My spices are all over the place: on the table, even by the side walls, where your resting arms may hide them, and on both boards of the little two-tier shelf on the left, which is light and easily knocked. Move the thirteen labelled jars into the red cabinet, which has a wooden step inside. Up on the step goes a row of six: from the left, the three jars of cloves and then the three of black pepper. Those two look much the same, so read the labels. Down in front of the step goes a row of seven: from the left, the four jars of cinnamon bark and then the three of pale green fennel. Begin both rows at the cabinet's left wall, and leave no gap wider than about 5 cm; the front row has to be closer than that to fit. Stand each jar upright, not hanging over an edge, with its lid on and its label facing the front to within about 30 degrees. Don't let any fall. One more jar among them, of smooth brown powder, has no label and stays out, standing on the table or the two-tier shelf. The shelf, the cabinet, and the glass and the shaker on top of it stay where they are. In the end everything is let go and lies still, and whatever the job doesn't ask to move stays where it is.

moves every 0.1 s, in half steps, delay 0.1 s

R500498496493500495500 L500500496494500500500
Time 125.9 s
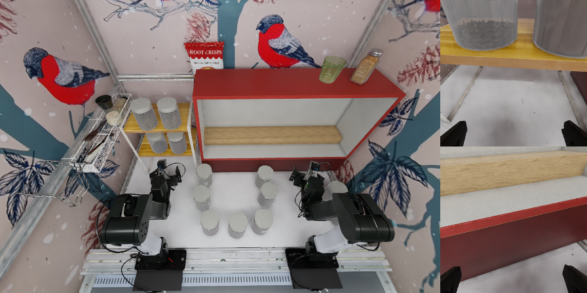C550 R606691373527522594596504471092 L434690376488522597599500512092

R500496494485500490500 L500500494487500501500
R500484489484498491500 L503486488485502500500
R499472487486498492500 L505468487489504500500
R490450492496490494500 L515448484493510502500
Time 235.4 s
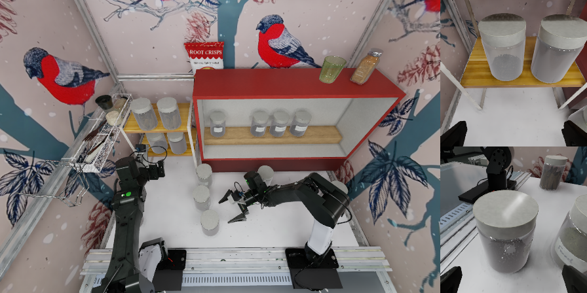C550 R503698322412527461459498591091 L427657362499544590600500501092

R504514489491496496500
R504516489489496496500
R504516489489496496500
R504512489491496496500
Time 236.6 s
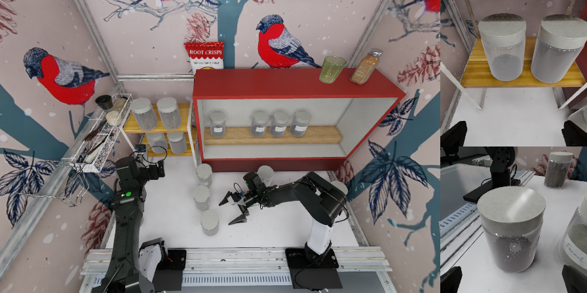C550 R504700320413527458458503590091 L427657362499544590600500501092

hold
R480502501504504501500
R463506500504508500500
R456506498506508500500
R460506499506510500500
R465502508506510502500
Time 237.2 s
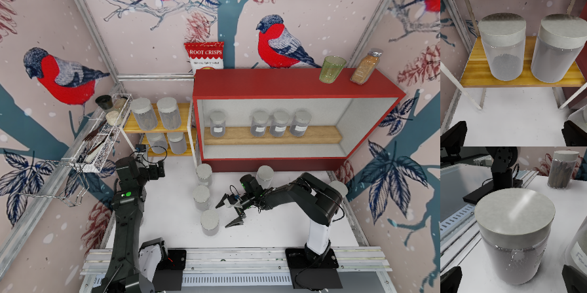C550 R499701317414527457456503590091 L427657362499544590600500501092

R468498511507510503500
R467496513507510505500
R464490516509508506500
R462490515509508506500
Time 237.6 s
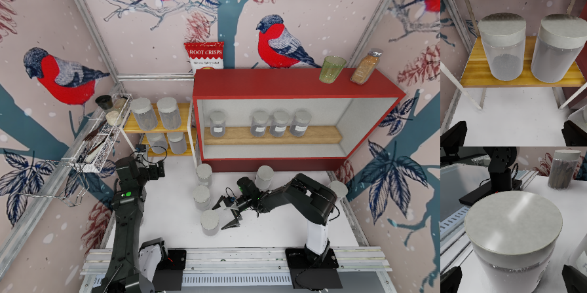C550 R495702315413527458457503590091 L427657362499544590600500501092

R462488515509508506500
R464490514509510506500
R468494511507510505500
R468496511507510505500
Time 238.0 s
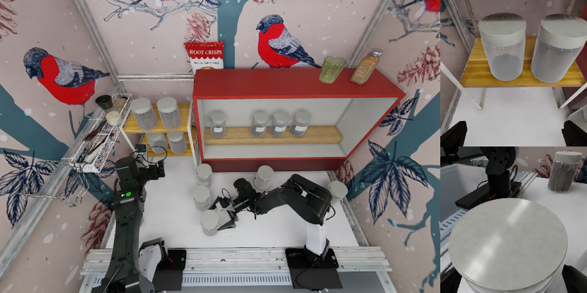C550 R492702315413527458457502590091 L427657362499544590600500501092

R468494511507508505500
R465492512509508506500
R465490512509508506500
R467494508507508505500
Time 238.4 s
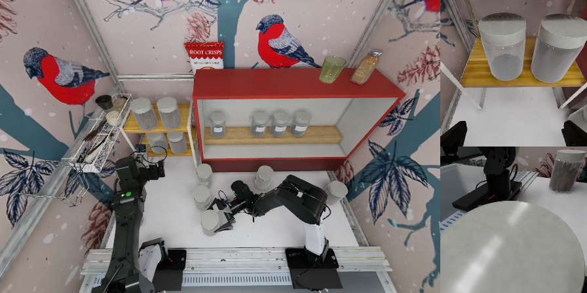C550 R488703313413527458457502590091 L427657362499544590600500501092

R470496505507506505500
R483502504504506501500
R496506505503506499500
R499502508504508501500
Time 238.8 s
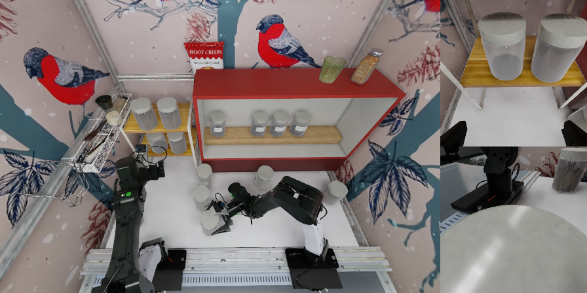C550 R486705311414527457456503590091 L427657362499544590600500501092

R498502510504508501500
R498502510504508501494
R496500511504506501494
R496500511504506501488
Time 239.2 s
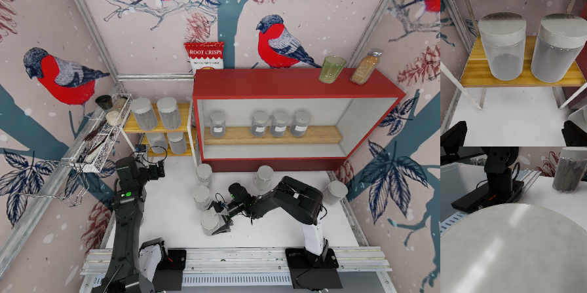C550 R486705311414527457456503590087 L427657362499544590600500501092

R496500511504506501488
R496500509504506501488
R497500507504506501488
R500500506502504501494
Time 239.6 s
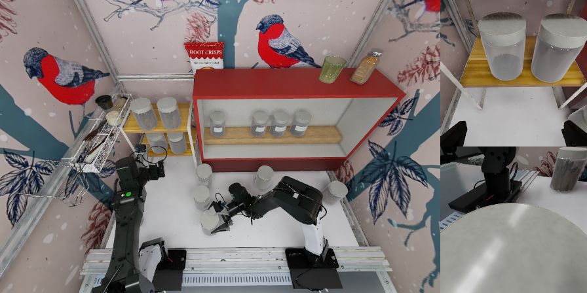C550 R486705312413528459458502591081 L427657362499544590600500501092

R499500504502502501494
R495482507502502501494
R490466509502502501504
R497456501500498500500
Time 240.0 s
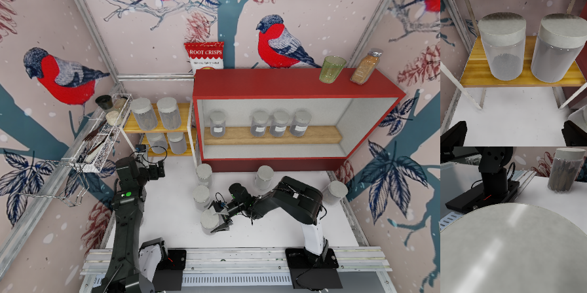C550 R486705312412528460459502591081 L427657362499544590600500501092

R505446493498496499500
R505446493
R502452494502494505500
R500464496502494505500
